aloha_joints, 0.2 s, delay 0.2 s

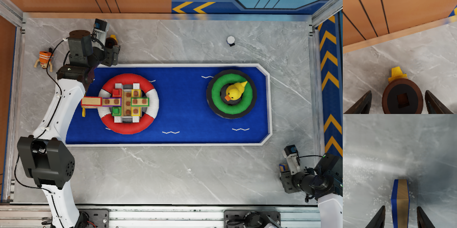R joints -37 82 40 -50 1 -49, 160 -430 22, -1 -1 -100, 20 -98 1, 42. L joints -6 141 113 -18 9 9, 632 217 49, 68 -22 -70, -31 -95 -1, 77. Camera 301 -10 860, 10 -1 -100, 1 -100 1
[-0.112, 2.461, 1.965, -0.306, 0.154, 0.165, 0.82, -0.647, 1.424, 0.705, -0.873, 0.014, -0.854, 0.45]

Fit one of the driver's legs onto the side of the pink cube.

[-0.112, 2.461, 1.965, -0.305, 0.156, 0.165, 0.38, -0.647, 1.424, 0.705, -0.873, 0.013, -0.854, 0.00]
